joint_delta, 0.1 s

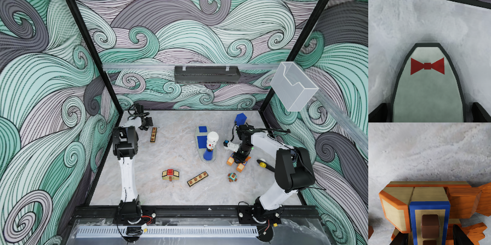R joints 8 97 62 -55 0 -43, 288 -264 46, 2 0 -100, 77 -64 1, 48. L joints 5 139 107 -24 -5 -8, 591 362 15, 55 13 -82, 24 -97 1, 95. Camera -138 68 869, 66 -1 -75, 0 -100 0

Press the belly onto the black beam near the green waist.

R500500500500500500499 L501502502502500505501
